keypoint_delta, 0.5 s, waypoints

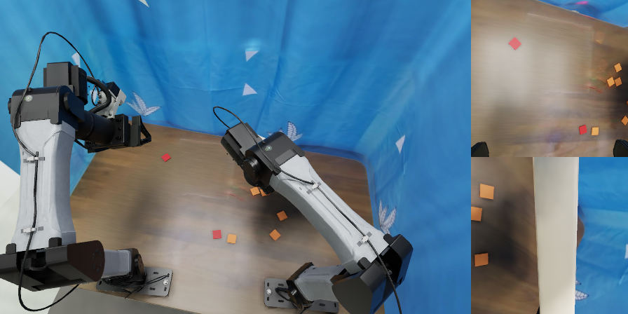R 136 587 349, 44 75 49, 65 -64 40, 7. L -241 533 392, 31 86 40, 95 -31 -6, 91. Camera 836, 2 84 55, 100 -2 0

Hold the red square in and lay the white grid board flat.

R449493539427516505428538495 L500500500504499500496501500
